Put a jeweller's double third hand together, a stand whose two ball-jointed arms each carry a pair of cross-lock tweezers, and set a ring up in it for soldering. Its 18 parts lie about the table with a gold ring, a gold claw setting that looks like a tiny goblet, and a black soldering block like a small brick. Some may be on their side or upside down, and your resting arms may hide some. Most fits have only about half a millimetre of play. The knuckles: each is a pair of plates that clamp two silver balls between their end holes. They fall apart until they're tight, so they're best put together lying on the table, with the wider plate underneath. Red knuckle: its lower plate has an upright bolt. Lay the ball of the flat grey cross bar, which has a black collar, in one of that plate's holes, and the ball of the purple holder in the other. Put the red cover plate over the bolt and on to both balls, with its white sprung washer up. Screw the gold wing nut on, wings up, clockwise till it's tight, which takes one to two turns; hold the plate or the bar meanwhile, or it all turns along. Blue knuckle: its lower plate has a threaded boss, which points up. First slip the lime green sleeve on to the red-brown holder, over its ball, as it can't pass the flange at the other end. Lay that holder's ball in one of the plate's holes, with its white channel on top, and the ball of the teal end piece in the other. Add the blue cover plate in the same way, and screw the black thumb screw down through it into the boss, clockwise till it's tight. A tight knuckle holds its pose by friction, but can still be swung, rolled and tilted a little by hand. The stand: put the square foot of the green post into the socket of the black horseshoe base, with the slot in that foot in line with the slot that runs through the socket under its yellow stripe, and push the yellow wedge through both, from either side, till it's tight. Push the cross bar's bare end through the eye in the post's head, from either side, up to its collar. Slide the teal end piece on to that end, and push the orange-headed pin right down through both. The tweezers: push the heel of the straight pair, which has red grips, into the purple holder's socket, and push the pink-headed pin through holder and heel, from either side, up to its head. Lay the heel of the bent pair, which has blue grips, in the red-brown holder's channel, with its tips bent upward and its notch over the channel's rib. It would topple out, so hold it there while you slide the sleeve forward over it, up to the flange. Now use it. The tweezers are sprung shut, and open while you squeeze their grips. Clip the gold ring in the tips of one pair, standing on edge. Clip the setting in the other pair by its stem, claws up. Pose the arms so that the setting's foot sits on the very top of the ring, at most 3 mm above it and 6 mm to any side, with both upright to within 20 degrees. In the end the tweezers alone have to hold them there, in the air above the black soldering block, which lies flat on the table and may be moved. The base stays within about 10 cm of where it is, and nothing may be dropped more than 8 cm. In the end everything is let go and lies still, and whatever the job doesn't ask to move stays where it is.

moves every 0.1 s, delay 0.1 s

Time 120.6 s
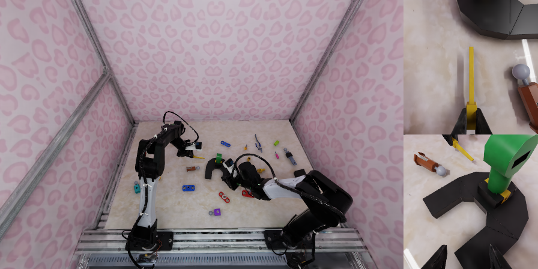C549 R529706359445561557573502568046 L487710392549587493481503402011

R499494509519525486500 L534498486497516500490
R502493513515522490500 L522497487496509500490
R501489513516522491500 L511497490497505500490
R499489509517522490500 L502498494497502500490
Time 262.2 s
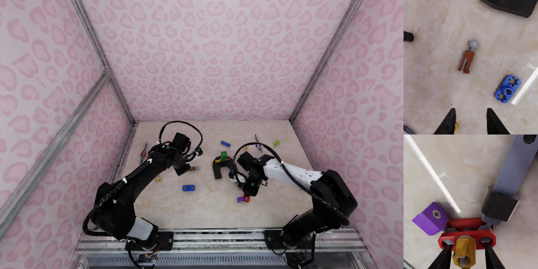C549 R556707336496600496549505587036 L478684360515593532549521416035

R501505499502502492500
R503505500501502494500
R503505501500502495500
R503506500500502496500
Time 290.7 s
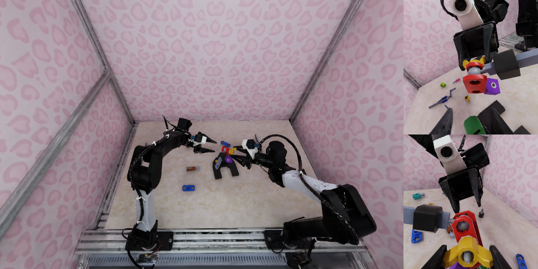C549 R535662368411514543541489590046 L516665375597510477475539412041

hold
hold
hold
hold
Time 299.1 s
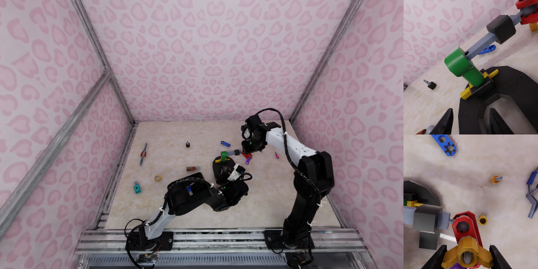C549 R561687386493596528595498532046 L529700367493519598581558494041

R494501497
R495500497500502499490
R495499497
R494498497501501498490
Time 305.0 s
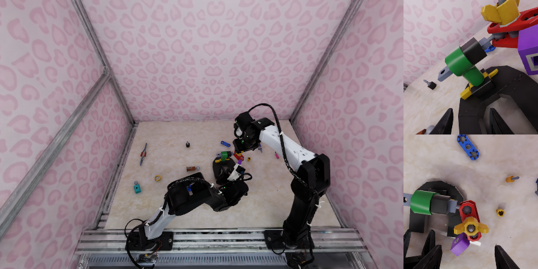C549 R550677381493596528595498531057 L529700367493519598581558494041

hold
L492501502493503502500
L483502503487506505500
L478502503482509507500
L476501506479510506500
L478505505477511507500
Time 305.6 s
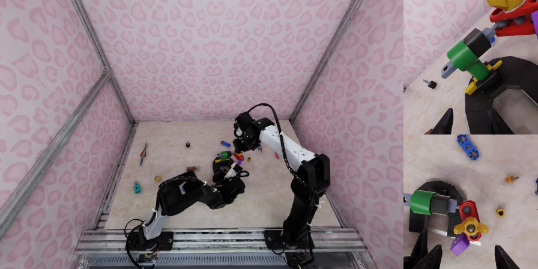C549 R550677381493596528595497531057 L524699368497529596577562484041

L478511501476512508500
L478514498475513509500
L478515497474513510500
L478513497474514510500
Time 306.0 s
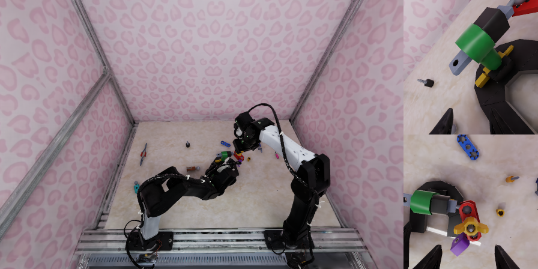C549 R550677381493596528595497531057 L517699371503548588571561465041

L478512497474514510500
L480508497475515510500
L482504498476515509500
L483501498476515508500
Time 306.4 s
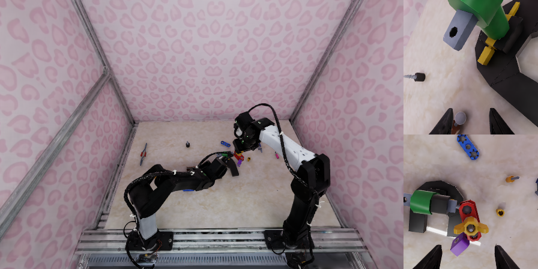C549 R550677381493596528595497531057 L508702371504568573560556444041

L482500497476515508500
L481500496475515508500
L480501494475515508500
L479502493475515508500
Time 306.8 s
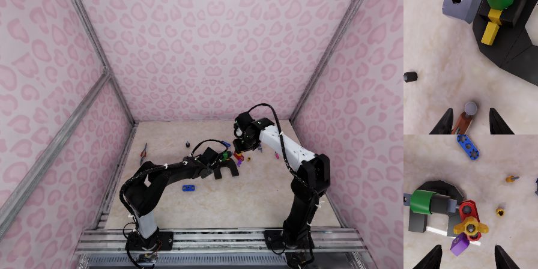C549 R550677381493596528595497531057 L501702373505583556549546426041

L478505492474515509500
L477509491473515510500
L476513490472515510500
L483513487477512508500
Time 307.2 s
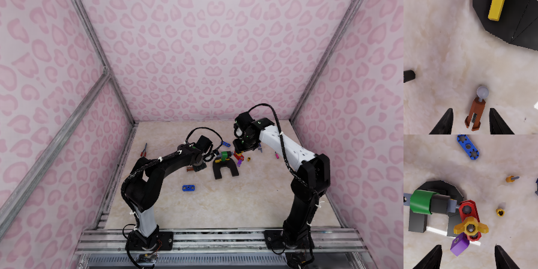C549 R550677381493596528595497531057 L493700375503592538538534414041

L484511487479511507500
L485508487480510506500
L485506491481509505500
L487506492485506504500
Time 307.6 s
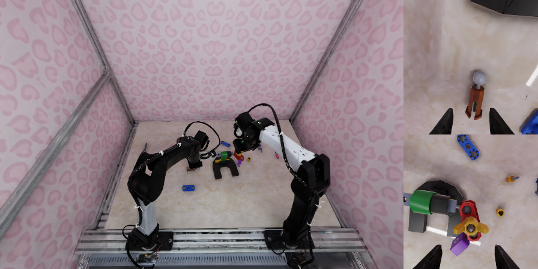C549 R550677381493596528595497531057 L488701374499598522527521406041

L490506491486506504500
L492506490486506503500
L491505494487505503500
L489505494487504503500
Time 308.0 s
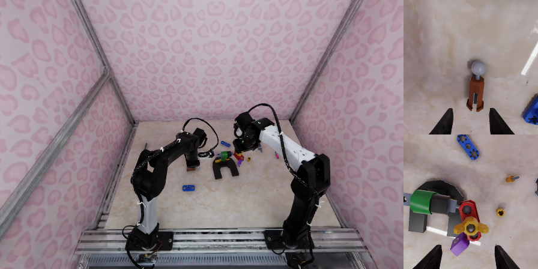C549 R550677381493596528595497531057 L485701374496599513522514403041

L489505493486504503500
L492505493487504503500
L494506492490503502500
L496506491492502501500
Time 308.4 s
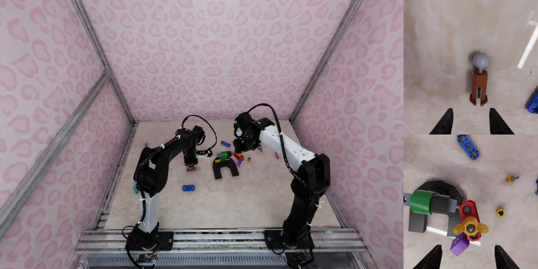C549 R550677381493596528595497531057 L483701375494600507518508402041

L498505492493501500500
L498505493494501500500
L499505493494500500500
L499505494494500500500
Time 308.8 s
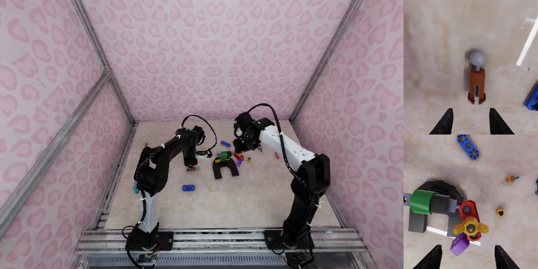C549 R550677381493596528595497531057 L482702374493600505517506402041

L499504495495500500500
L499503497497500500500
hold
hold
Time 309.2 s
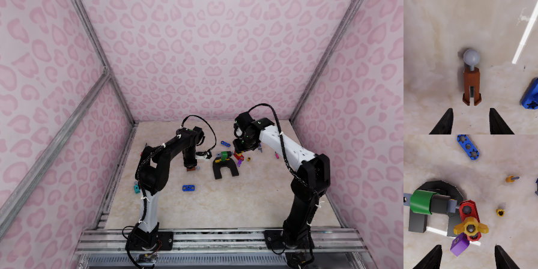C549 R550677381493596528595497531057 L482703373493600500517501401041

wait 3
L500508501
L500516501
L499520502
L498524500
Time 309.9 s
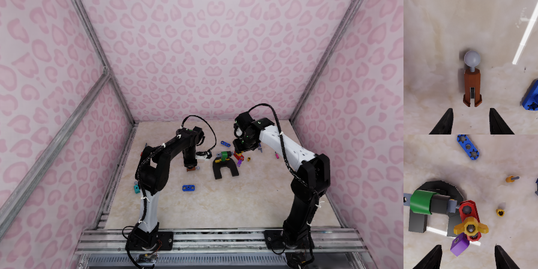C549 R550677381493596528595497531057 L482704373493600501517502401041

L498522500
L499519500
L499516500
L499516500
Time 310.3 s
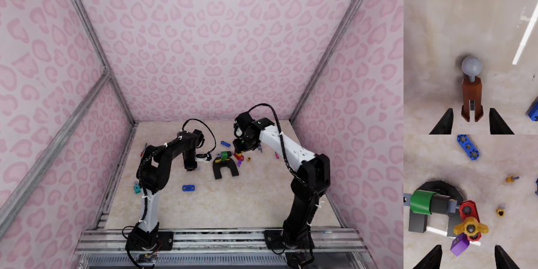C549 R550677381493596528595497531057 L482709373493600500517501401041

L498516499
L498514499
L498512498
L498511498
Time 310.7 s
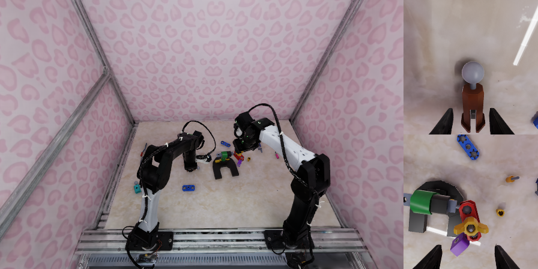C549 R550677381493596528595497531057 L482711374493600501517502401041

L498510498
L498509497
L498508497
L497507497
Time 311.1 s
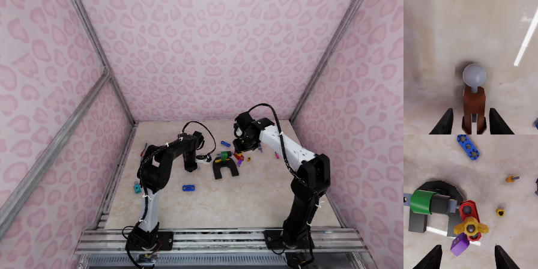C549 R550677381493596528595497531057 L482712374493600501517502401041

L497507497
L497507497
L498505497
L499503499
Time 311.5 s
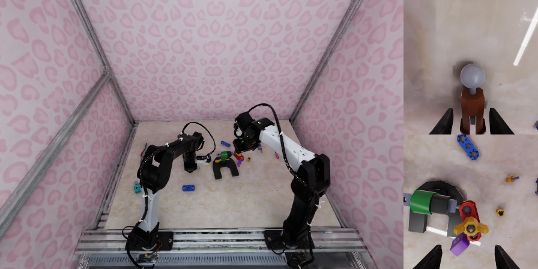C549 R550677381493596528595497531057 L481713373493600500517502401041

hold
hold
hold
L499500500499500500460
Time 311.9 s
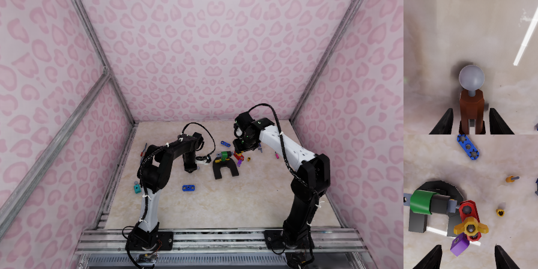C549 R550677381493596528595497531057 L481714373493600500517502401041

L499500500499500500460
L500500500499500500480
L500500499499500500480
L500500500499500500480
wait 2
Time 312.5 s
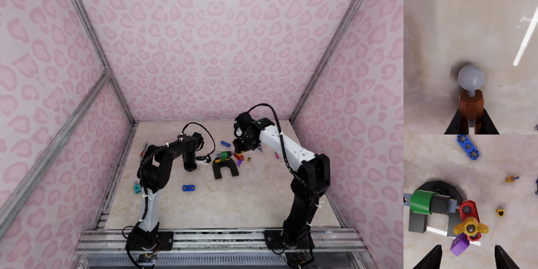C549 R550677381493596528595497531057 L481714373493600500517501401020

hold
hold
hold
R510496510499498501500 L501489501501500500490
R519492521498495502500 L502477503
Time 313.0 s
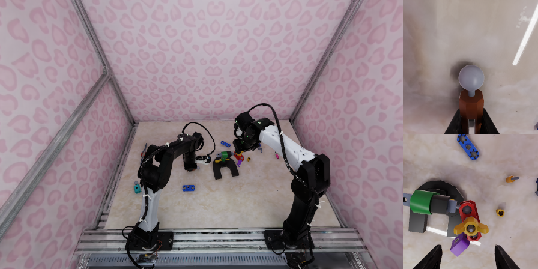C549 R550677381493596528595497532057 L481714373493600499517501401020

R525489527498493502500 L502470505502500499490
R527493528498491503500 L508464515507500497490
R525501522496488502500 L512463521509501496490
R525505521496487503500 L516459527512501495490
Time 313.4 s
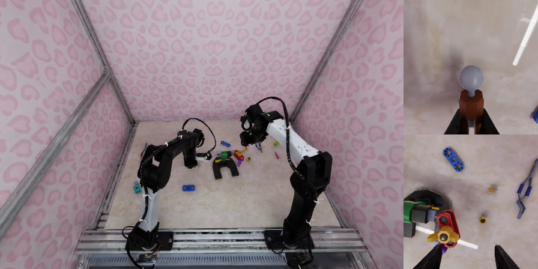C549 R560674390490595529594499534057 L483708376494600501517502401020

R526506522497487503500 L520457531514502494490
R528506522498487504500 L521460530515503493490
R527506520499487504500 L520465527515504493490
R528507520500486504500 L521468526516504493490
